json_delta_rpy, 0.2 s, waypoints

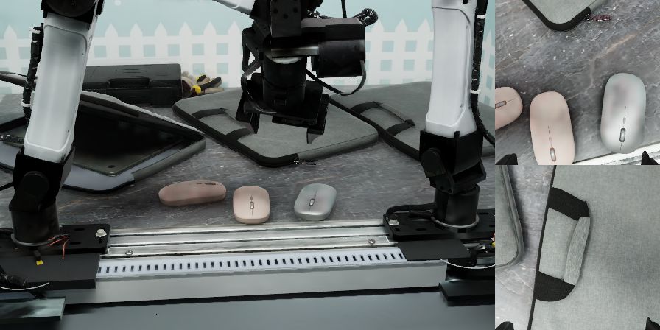R 359 -57 171, 49 34 -80, 58 -81 1, 78. L 71 -55 142, 57 -8 -81, -27 -96 -10, 78. Camera -865 74 502, 91 -7 -40, -8 -100 0

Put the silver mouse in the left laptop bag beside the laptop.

{"right": {"position": {"x": 0.2, "y": 0.0, "z": 0.0}, "rotation": {"roll": 0.3, "pitch": 0.2, "yaw": 0.4}}, "left": {"position": {"x": -30.4, "y": -41.4, "z": -62.2}, "rotation": {"roll": -4.4, "pitch": 1.8, "yaw": -0.1}, "grip": 0.85}}
